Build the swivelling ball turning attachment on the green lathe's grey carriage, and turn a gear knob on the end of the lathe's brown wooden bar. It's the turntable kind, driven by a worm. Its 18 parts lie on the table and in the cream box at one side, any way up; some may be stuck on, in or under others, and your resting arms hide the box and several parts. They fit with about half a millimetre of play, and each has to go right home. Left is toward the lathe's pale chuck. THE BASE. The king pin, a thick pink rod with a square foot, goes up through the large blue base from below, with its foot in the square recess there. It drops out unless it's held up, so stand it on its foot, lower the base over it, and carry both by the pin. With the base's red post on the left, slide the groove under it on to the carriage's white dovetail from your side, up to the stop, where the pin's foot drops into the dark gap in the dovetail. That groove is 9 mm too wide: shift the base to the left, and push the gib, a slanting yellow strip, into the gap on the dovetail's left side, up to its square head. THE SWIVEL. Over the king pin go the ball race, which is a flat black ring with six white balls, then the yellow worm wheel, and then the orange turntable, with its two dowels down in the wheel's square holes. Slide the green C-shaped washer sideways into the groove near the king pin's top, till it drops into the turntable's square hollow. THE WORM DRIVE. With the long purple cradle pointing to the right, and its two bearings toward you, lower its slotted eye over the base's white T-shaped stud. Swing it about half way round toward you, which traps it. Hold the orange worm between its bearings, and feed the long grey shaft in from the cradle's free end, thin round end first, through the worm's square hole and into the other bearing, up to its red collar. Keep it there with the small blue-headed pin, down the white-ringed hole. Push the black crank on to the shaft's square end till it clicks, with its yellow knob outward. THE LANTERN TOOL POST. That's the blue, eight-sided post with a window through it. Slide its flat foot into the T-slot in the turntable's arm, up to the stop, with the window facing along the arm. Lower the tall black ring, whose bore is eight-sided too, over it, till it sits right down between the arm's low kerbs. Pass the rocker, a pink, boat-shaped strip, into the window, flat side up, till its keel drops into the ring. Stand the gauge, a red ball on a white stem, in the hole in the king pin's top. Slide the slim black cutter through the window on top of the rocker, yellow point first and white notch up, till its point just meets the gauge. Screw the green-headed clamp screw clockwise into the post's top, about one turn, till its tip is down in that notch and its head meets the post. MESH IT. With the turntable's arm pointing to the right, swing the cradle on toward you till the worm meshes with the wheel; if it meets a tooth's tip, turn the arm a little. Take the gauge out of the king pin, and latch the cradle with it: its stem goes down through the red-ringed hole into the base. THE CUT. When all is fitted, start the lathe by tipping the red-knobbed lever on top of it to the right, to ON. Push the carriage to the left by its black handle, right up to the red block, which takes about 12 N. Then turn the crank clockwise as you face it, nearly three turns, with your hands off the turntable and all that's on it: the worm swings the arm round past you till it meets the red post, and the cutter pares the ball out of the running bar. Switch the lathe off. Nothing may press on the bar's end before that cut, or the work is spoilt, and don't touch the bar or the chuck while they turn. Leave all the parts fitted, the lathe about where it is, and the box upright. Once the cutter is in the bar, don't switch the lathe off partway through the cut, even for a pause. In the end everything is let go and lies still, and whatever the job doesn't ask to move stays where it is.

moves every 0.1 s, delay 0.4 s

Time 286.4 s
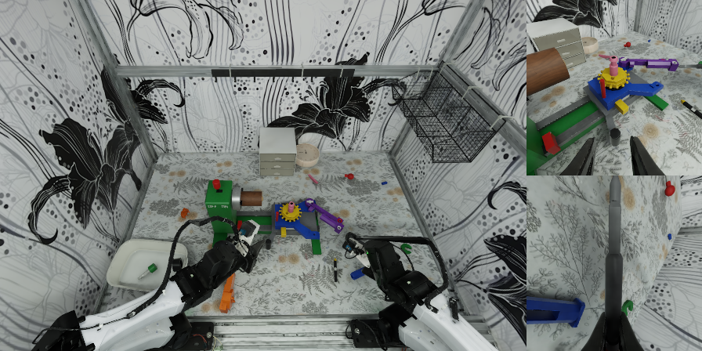C550 R590699335526568569543428555014 L496680337560535572577501436031

R499495502
R499495502
R499496501
R499496501
R499496501
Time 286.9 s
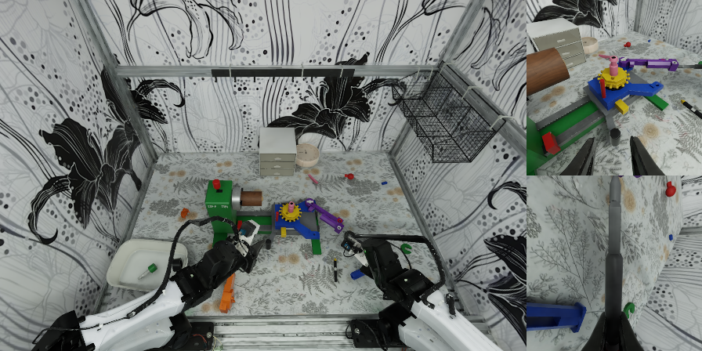C550 R590699336526568569544429554014 L496680337560535572577501436031

R499497501
R500497501
R500497501
R500497501
hold
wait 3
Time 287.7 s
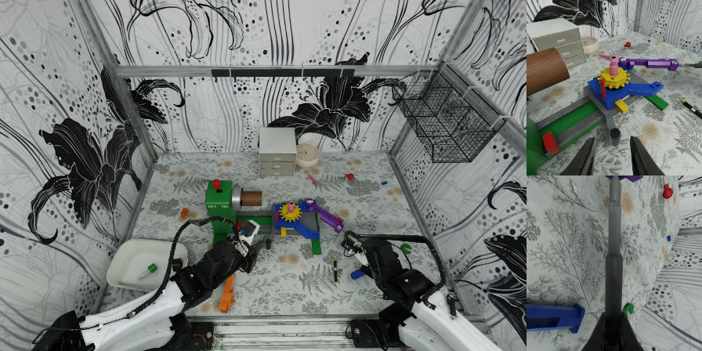C550 R589699336525567570545428553014 L496680337560535572577501436031

R499501500
R498501501
R497501502
R496501503
R496500503
R496500504
R497499503
R498499503
R498499502
